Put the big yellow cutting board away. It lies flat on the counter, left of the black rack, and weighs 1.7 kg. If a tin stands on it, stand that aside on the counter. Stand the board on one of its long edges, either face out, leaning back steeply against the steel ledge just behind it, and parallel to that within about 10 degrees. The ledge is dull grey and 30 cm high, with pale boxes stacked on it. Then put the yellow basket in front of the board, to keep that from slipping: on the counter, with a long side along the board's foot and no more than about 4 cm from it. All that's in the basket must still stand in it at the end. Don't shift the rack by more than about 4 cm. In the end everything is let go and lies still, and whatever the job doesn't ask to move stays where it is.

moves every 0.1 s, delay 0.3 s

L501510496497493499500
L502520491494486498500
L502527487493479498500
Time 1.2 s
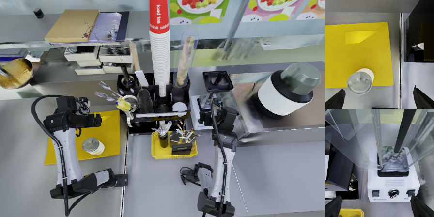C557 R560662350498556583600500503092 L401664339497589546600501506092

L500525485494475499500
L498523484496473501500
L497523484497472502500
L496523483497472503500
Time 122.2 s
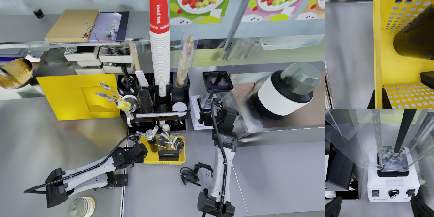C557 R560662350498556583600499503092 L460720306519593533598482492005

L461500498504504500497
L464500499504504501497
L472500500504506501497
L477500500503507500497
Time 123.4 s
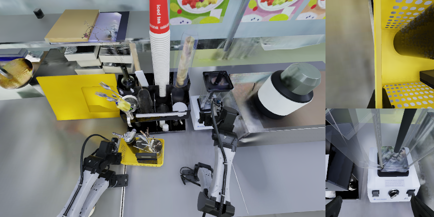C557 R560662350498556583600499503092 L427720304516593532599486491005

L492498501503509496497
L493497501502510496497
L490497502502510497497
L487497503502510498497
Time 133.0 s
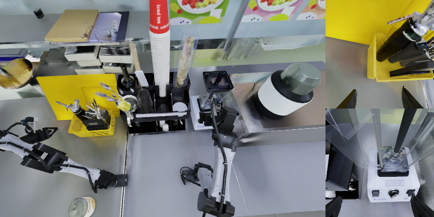C557 R560662350498556583600499503092 L331691339530562572590455501060

L485514476485503515500
L485515476485503515500
L485516476485503515500
L487518477485502513500
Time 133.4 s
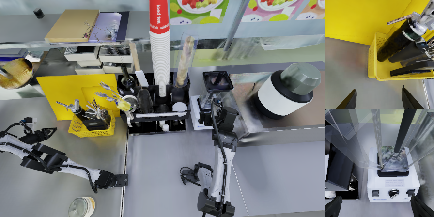C557 R560662350498556583600499503092 L330690338530562573590456500060

L490517479485502511500
L495516482485501508500
L497515484486501505500
L498515487488500503500
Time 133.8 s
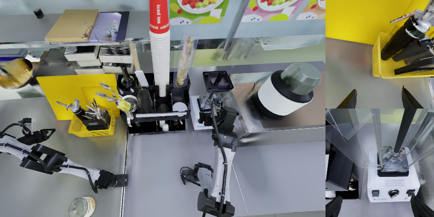C557 R560662350498556583600499503092 L328690337526564572593463499060

L498515489490500501500
L499512491492500500500
L499509494494500500500
L500506496496499500500
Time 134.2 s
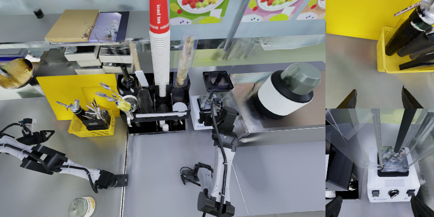C557 R560662350498556583600499503092 L327692334523570567595468501060

L500504498
hold
L499498501
L499498502
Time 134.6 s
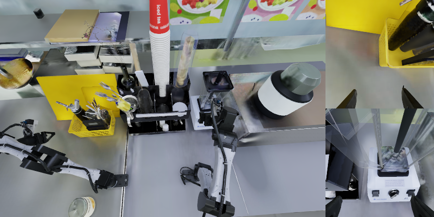C557 R560662350498556583600499503092 L327694332523574563595469502060

L499498502
L500498501
L501498501
L501498501
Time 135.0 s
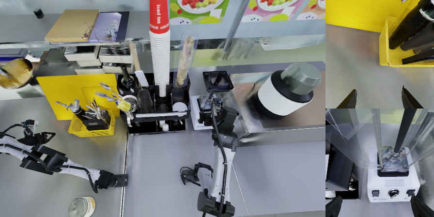C557 R560662350498556583600499503092 L326695332522574563595469503060

L501498501
hold
hold
hold
